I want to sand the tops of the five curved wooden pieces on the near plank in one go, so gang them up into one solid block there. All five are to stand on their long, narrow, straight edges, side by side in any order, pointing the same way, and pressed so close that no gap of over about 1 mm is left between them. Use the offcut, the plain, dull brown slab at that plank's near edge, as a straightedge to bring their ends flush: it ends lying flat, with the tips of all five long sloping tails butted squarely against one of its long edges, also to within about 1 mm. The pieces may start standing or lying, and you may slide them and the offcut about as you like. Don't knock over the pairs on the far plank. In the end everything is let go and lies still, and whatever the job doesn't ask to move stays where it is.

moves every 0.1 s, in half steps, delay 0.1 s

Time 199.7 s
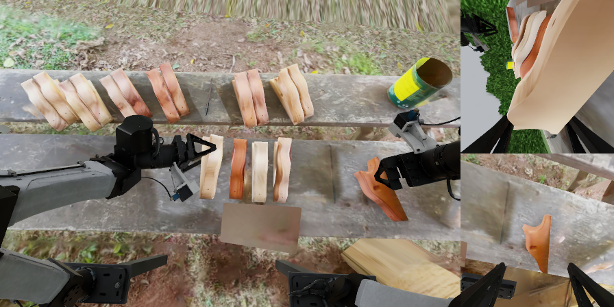C569 R593631286497600509597501524094 L484640305590538522462592496071

L510466507511504492490
L503480503506502494490
L501488501
L500492503
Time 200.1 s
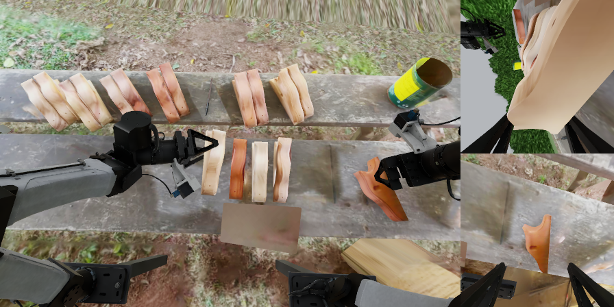C569 R593631286497600509597501524094 L485637306592534521465594501071

L499496501
L499496501
hold
R504504504503500497500 L503496503
R507508510 L506496503503496500490
R507530510504500496500 L514498503
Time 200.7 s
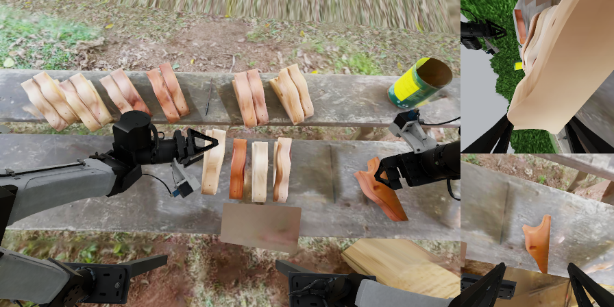C569 R594631287497599510597500524094 L485636306592533522466594502071

R506554509 L521504502504498499490
R501584499 L518524502
R499600496 L516544502
R499598496497500500500 L511564500496496504490
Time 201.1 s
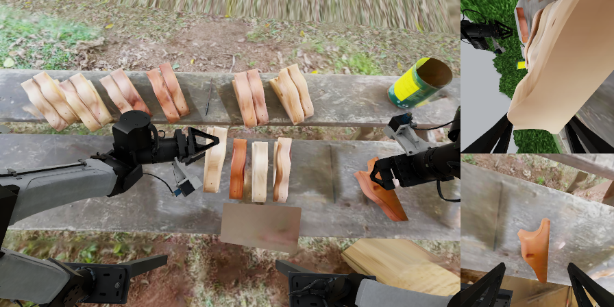C569 R594640287497599510597500524094 L487636307593530523468595506071

R501586499500500500500 L506574497491496506490
R503558503 L503558494493496504490
R503538500 L504546493496496504490
R500520500 L503538492496496504490
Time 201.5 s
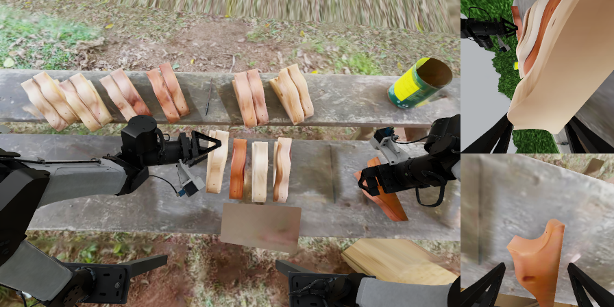C569 R594650287497600509597501524094 L487642308592531523468594505071

R497514497 L502542490494496506490
R494514491496498501488 L500544486491496506490
R493514490496498501488 L500544486490496507490
R492514489494498503481 L500540486490498507490
